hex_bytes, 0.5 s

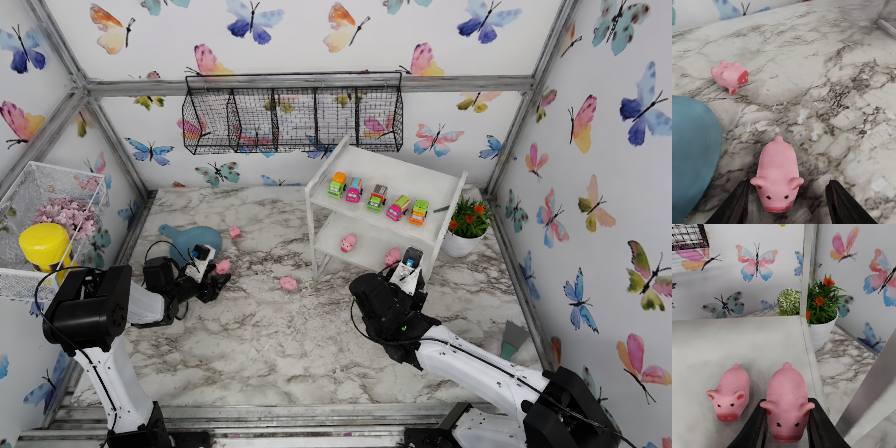R 163 687 429, 44 27 86, 89 2 -46, 26. L -327 872 543, 50 47 73, 83 -1 -56, 53. Camera 893, 0 77 63, 100 0 0

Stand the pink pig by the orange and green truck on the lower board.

7A88028397F97FA7FABF27E27FD83F80080080064F
